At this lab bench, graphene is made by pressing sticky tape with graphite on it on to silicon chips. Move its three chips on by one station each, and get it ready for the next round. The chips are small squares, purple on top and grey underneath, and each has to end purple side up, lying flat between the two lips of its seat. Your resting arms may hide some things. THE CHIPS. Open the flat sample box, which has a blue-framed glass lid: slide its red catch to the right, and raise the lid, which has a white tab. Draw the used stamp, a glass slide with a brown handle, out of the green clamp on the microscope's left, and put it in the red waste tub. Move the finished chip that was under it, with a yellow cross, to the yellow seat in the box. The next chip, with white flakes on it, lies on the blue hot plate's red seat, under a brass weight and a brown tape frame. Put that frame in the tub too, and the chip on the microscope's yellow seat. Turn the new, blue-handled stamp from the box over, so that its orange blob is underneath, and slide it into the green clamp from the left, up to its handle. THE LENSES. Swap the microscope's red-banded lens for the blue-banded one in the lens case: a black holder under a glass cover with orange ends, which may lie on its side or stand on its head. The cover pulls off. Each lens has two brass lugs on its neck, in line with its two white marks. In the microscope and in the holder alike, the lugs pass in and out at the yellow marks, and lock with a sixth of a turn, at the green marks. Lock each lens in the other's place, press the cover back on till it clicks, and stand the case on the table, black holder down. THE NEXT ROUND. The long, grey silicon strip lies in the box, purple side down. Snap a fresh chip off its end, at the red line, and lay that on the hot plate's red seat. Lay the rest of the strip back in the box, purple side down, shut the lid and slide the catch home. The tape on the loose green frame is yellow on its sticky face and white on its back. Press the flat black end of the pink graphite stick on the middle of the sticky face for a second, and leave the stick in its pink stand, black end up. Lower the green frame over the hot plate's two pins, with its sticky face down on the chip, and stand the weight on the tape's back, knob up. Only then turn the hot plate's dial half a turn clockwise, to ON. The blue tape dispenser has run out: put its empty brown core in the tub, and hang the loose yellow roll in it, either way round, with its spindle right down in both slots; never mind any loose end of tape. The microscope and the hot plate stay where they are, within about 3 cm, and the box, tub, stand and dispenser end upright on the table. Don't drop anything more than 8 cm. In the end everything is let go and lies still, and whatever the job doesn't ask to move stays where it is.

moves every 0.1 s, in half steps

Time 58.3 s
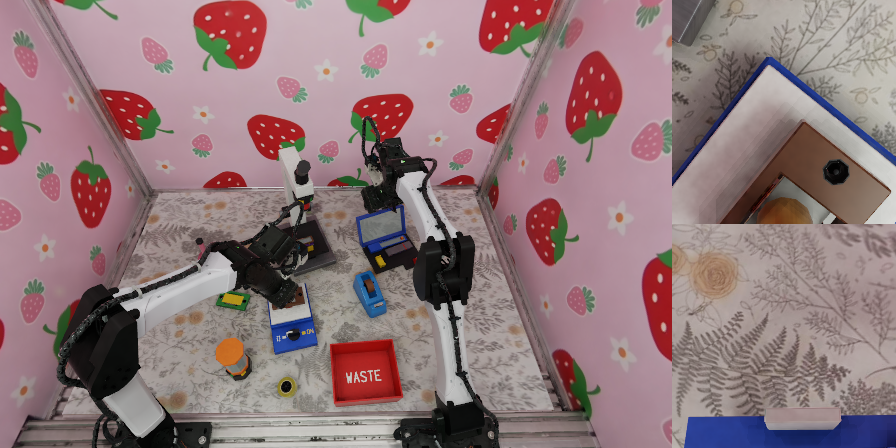C550 R526687427481589542592501538061 L467697362521594526578500438036

R505472507510500500500 L500500500500502500460
R505472507510500500500 L500500500500502500475
R505472507510500502500 L498502500500500502483
R505472507510500502500 L496502501500500502483
R505472507510500502500 L496502501500500502483
R505472507510500500500
R505472507510500500500
R505472507510500502500
R505472507510500502500
R505472507510500502500
R505472507510500500500
R505472507510500500500
R505472507510500502500
R505472507510500502500
R505472507510500502500
R505472507510500500500
R505472507510500500500
R505472507510500502500
R505472507510500502500
R505472507510500502500
R505472507510500500500
R505472507510500500500
R505472507510500502500
R505472507510500502500
R505472507510500502500
R505472507510500500500
R505472507510500500500
R505472507510500502500
R505472507510500502500
R505472507510500502500
R505472507510500500500 L500476498
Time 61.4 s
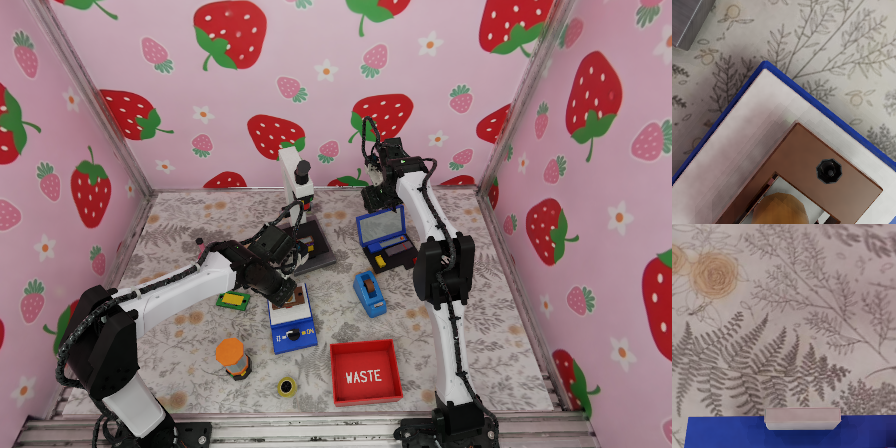C550 R526687427481589542592501538061 L468696362521594526578500438019

R505472507510500500500 L500452498
R505472507510500502500 L516438501
R505472507510500502500 L537426511505500495490
R505472507510500502500 L566446517507500493490
R505472507510500500500 L584472516507498493490
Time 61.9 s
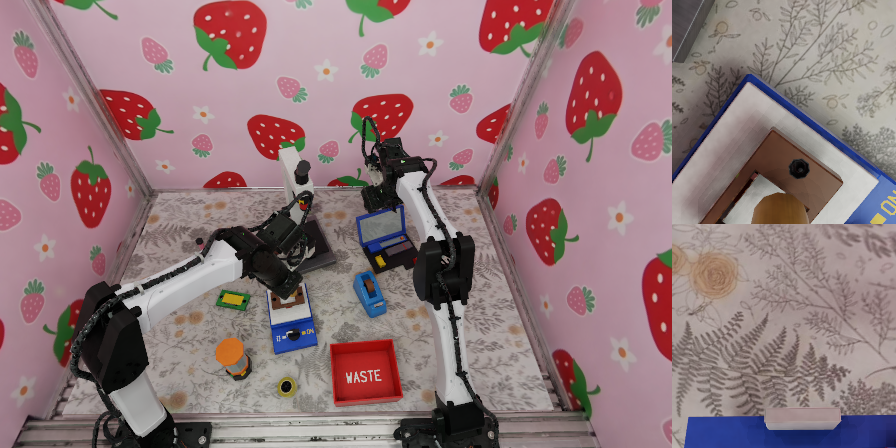C550 R526687427481589542592501538061 L473690363520595523577500436019

R505472507510500500500 L587492515505496495490
R505472507510500502500 L582506518507494495490
R505472507510500502500 L579510525510492492490
R505472507510500502500 L574510528512490490490
R505472507510500500500 L577518533512490488490
